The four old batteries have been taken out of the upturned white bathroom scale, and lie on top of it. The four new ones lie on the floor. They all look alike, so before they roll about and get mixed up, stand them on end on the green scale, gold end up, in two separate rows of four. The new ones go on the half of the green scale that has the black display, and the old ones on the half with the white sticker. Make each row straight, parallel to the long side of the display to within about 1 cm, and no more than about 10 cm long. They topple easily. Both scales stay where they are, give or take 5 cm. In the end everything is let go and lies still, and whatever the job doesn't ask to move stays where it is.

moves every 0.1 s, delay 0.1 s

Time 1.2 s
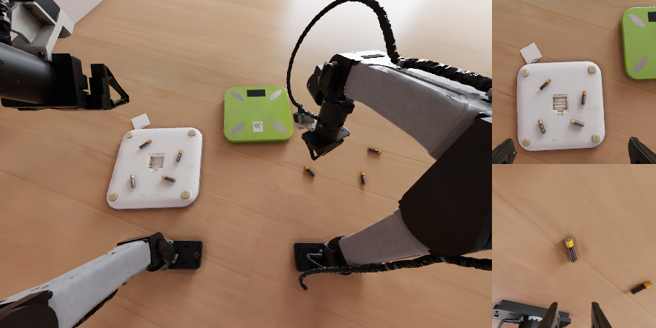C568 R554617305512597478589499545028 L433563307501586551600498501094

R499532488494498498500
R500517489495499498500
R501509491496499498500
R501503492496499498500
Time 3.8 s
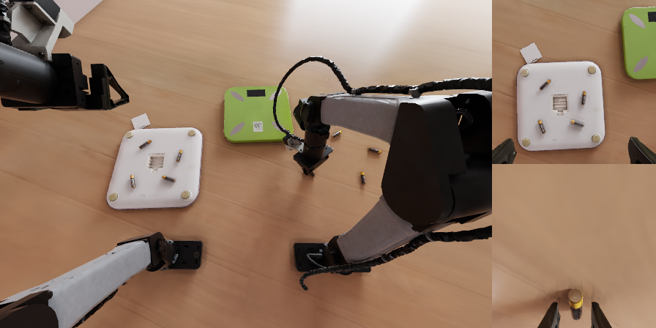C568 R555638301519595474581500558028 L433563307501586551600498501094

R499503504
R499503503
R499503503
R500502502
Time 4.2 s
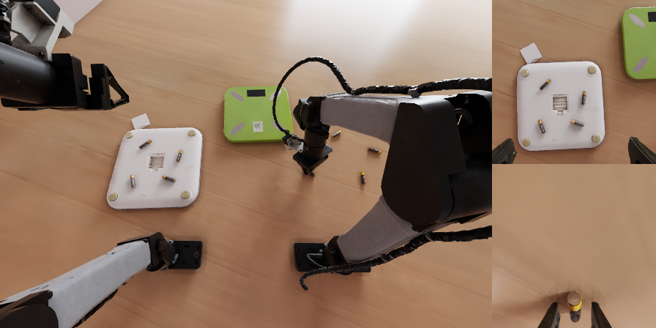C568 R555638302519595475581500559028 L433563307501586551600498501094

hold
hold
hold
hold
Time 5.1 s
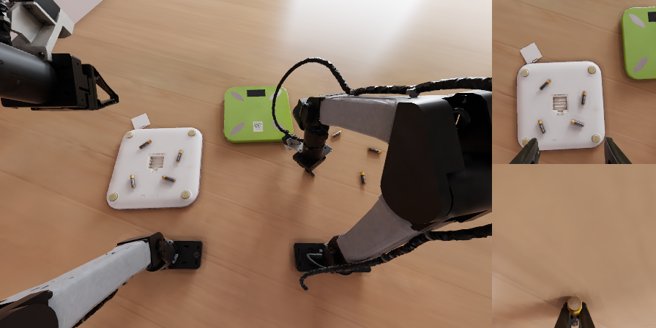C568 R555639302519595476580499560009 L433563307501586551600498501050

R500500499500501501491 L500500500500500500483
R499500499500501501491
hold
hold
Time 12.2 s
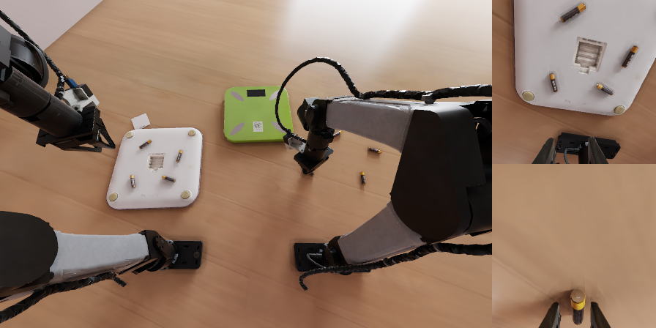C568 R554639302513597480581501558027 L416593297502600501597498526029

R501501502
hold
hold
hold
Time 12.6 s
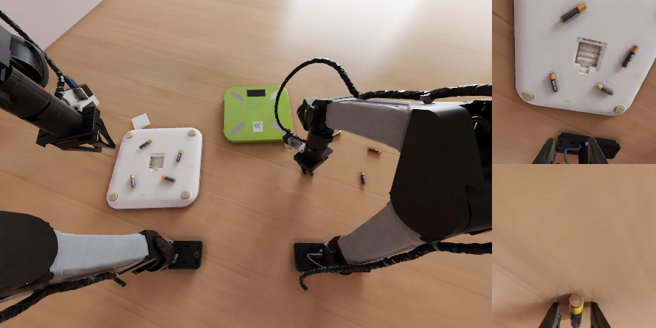C568 R554639303513597481580501559027 L416593297502600501597498526029

R501500500501500500473
R500500500501500500472
R499500500500500500489
R499500499500500501491
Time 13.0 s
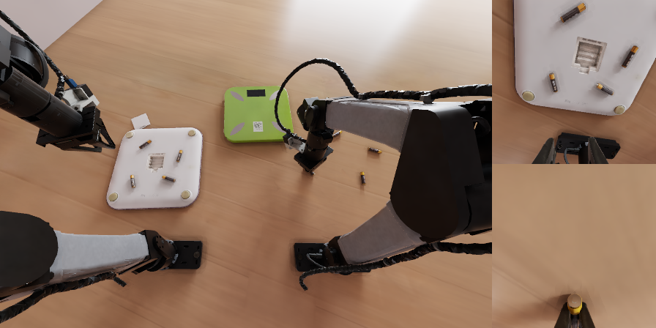C568 R554639303514597482580500560009 L416593297502600501597498526029

R499500499500500501491
R499500499500500501491
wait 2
R498489504505500501491 L493505495494498500500
R497479508510501502491 L486509490489496500500
R482471521512497511491 L477535490483493499500
R467465536513493520491 L473555492481491500500
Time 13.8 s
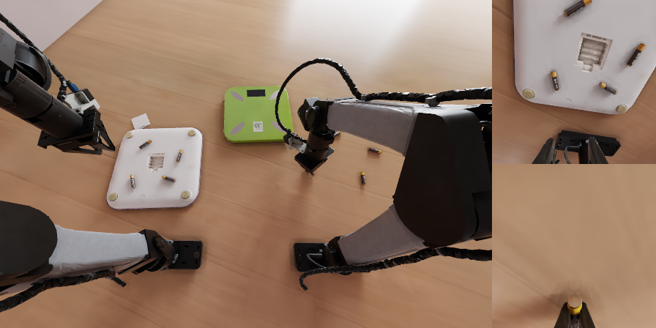C568 R554638303514598483580499560009 L414595297503600497596498527029

R449462558518486532491 L478567495485493500500
R437459572524481541491 L484570497491496500500
R433460577527478546491 L493551495495498500500
R434462578528477548491 L499535493497499500500
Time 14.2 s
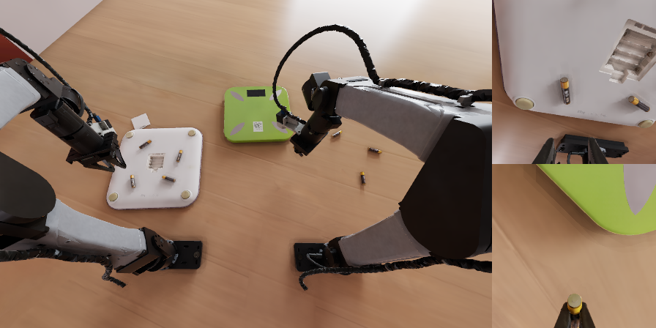C568 R543628316491600500573506568009 L409615293509597476594500535029

R435462578529477548491 L500517496
R436459578530477549491 L499507498
R436456578531477550491 L498501500
R439454577532477551491
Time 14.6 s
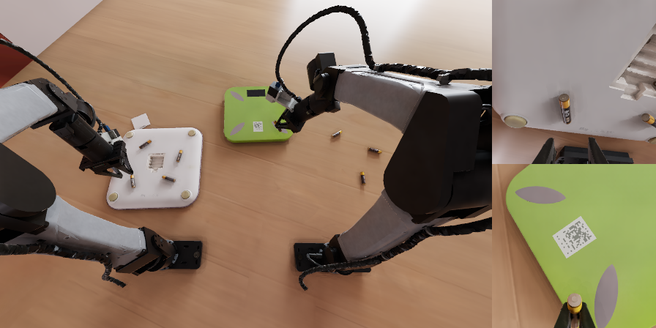C568 R524621340444581516551518584009 L409624291510596475594500535029

R442458574531477549491 L499499498
R446461571530478548491 L500499497
R453473563526481540491 L500499497
R460484553521484533491 L500499497
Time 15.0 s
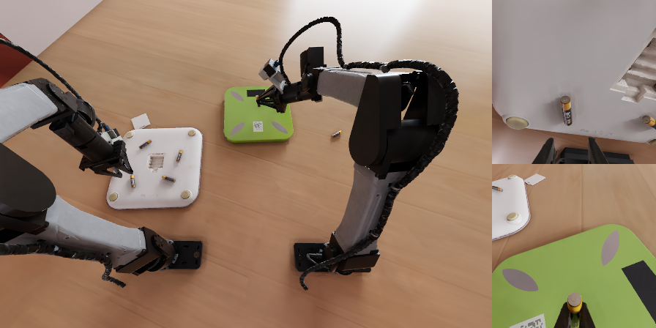C568 R509618363413545520528513595009 L409624291509596475594500535029

R469496535513488521491 L501499498
R476504522508492511491 L501499498
R485497511505495506491 L501499498
R491489507505497505491
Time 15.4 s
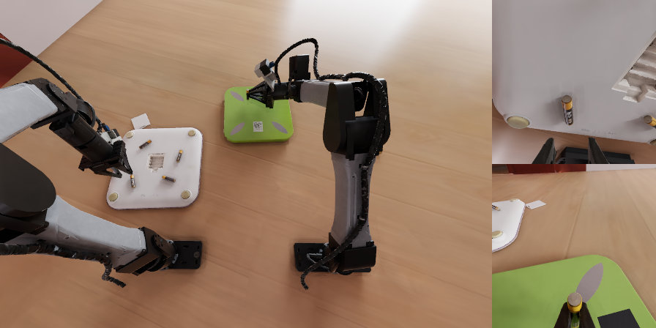C568 R501624374405527516519508598009 L408624291509596475594501535029

R495485505504497504491
R495486505504497504491
R495488504504497503491
R496489503503497503491
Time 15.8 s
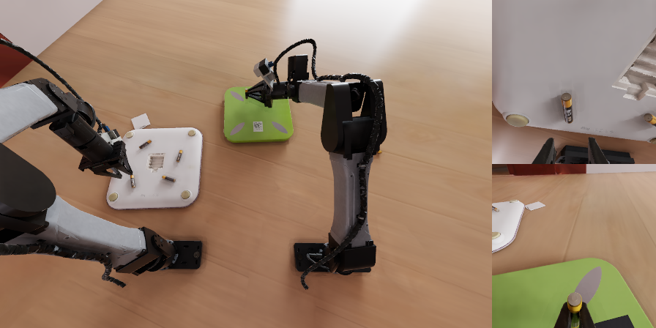C568 R501623375405526516518507598009 L409623291509596474594501535029

R496492502502498503491
R497496501
R498500500
R498501500
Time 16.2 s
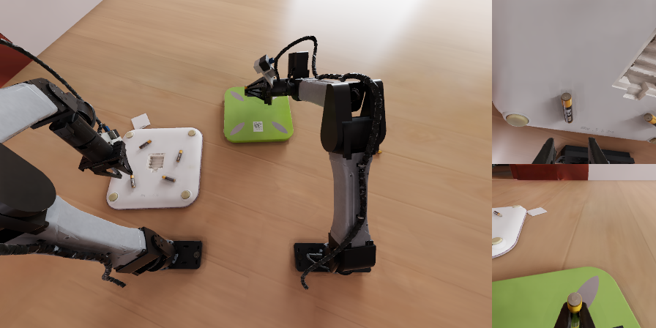C568 R500620375404523515516505599009 L409623291509596474594501535029

hold
hold
hold
hold
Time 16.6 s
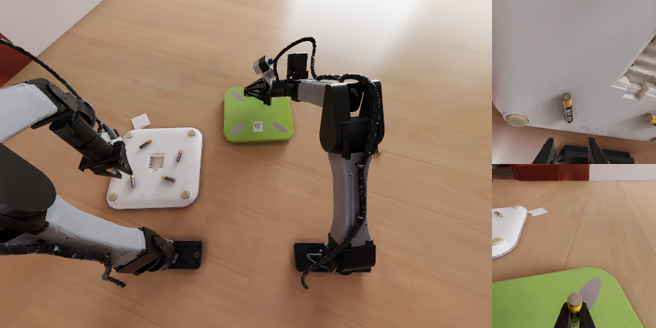C568 R499621375404522514516506599009 L409623291509596474594501535029

hold
R502505501502500499491 L496510504501500501500
R503511502 L493519507503499501500
R503514501 L493525505
R504515500500501499491 L496527502502499501500
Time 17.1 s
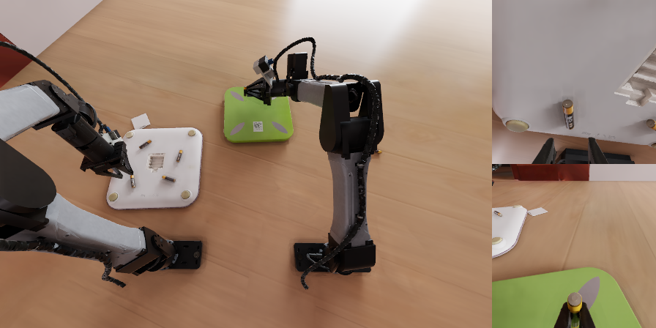C568 R499621376404522514516505599009 L408625291509596474593501536029

R504510500 L500521499500500500500
R504506500 L501515499500501499500
R504506499 L501509499
R504506499 L501505500
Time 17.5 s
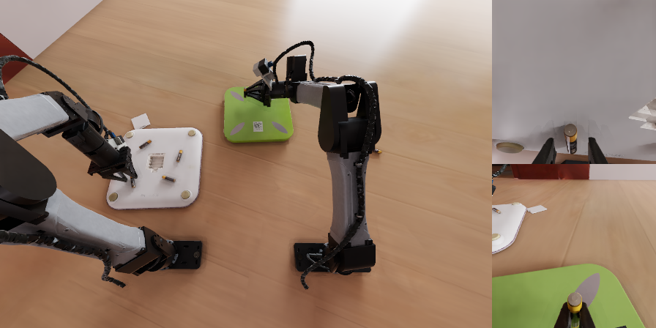C568 R499623376404522514516504599009 L408632290510596473593501537029

R504507499 L500504500
R504507499 L500504500
R503507498 L500504500
R502506498 L501503500
R501504499 L501503500
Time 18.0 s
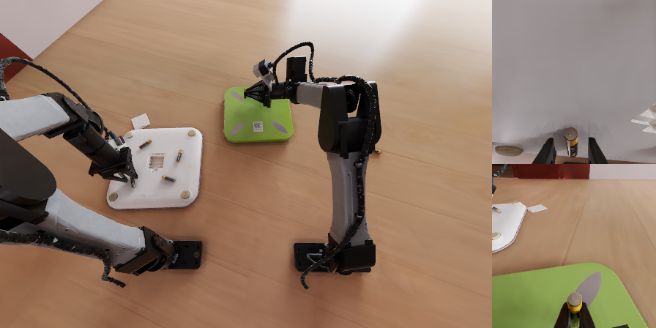C568 R499623375404522514516505599009 L408632290510596473593501537029

hold
hold
hold
hold
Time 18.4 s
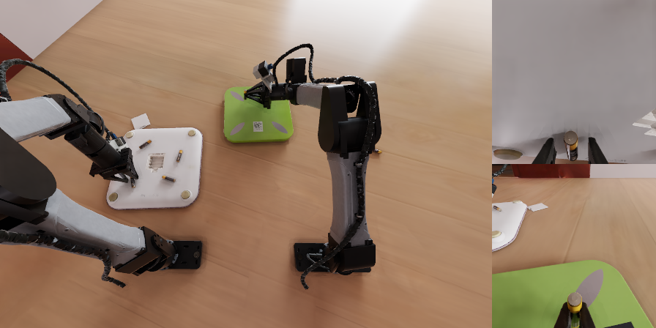C568 R499625375404523514516505599010 L408633290510596474593501536029

hold
R501499501500500500519 L500499500499500500471
R501499501500500500519 L500499499499500500471
R500499501500500500515 L500499500499500500489
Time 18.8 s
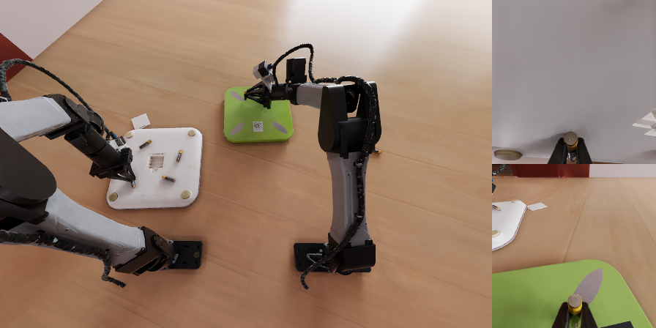C568 R499625375404523514516505599019 L408633290510596474593500536010

L500499500500499500492
L501499500500499500492
L501499500500500500492
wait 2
R500485501502500501500 L498489503504500503492
R500472501505500501500 L497478506508500505492
R500463500507500501500 L514472523520505501492
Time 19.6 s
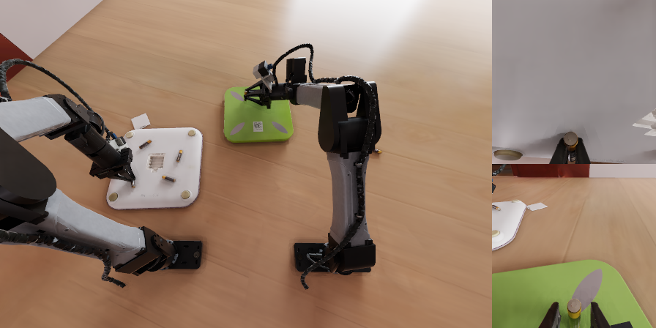C568 R499625375404523514516505599027 L407633290509596474593501536009

R500455500508500501500 L532469539531510497492
R512457499492512499500 L558470552542518492492
R524465498475523498500 L574473561549524489492
R545478486458534498500 L582472563553527489492
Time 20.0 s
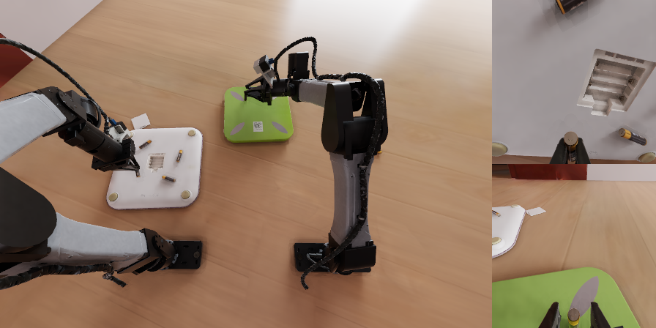C568 R500620375404523516518504598027 L414625297508600494596494529009

R561487479450540498500 L582468567555527489492
R574494468447543500500 L583464567556526490492
R578497463446545501500 L584460569557525489492
R578500457447545503500 L586456566557525489492
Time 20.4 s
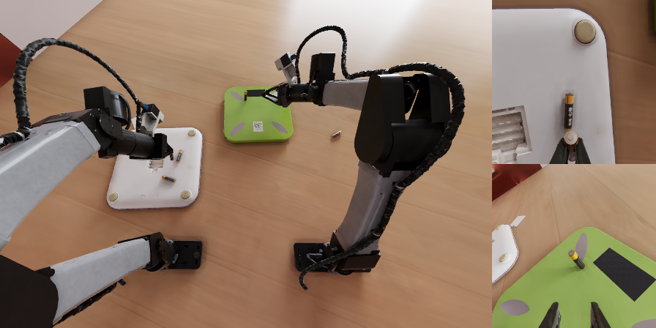C568 R521618367416541537554549569027 L444621311525590537597478489009

R576503453447545504500 L587450565558524488492
R575506450448545505500 L588448561557524487492
R575508447449546506500 L589445557556523486492
R574509445451546506500 L588453551551521486492
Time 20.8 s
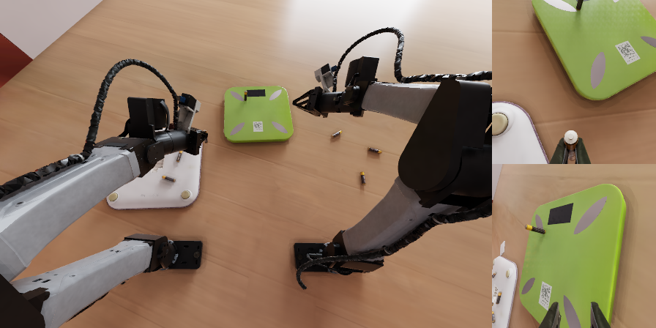C568 R548619354435560546570571507027 L471618325546565560587481455009

R572510443452547507500 L588458545548520487492
R571509444453547507500 L585468541540517488492
R570508445454548507500 L582475541533514490492
R571504448456549506500 L576476543526508491492
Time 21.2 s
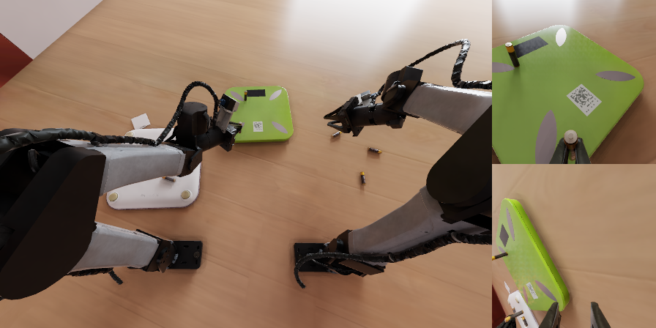C568 R573623339452577542552563443027 L498622335564545562573490432009

R571504449456550506500 L570477542519503492492
R569510449456551507500 L553481531515502493492
R567517448455552508500 L539488521511501494492
R558518454459547507500 L521487514509500495492
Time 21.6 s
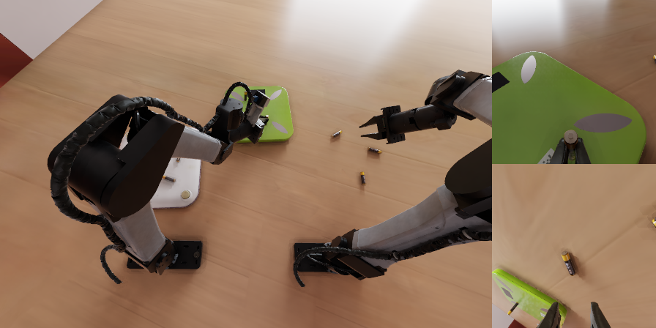C568 R600623327467589531510536407027 L518625344570538561567495426009

R551516462464543506500 L512483511509500495492
R534512476475530504500 L509477509509500494492
R520510487483520502500 L508477508509500494492
R505506491489510502500 L508478508509500494492
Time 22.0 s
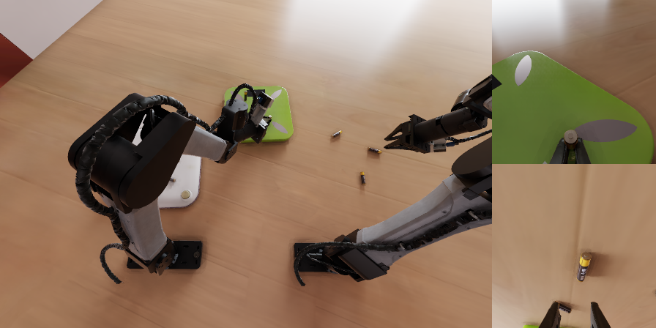C568 R618628319473595518469509405027 L520628345570538561567495426009

R498502492492505502500 L509477508509500494492
R495500492494503502500 L508479507508501495492
R495500492495502501500 L506482505507501496492
R496500493496501501500 L503487503505500497492
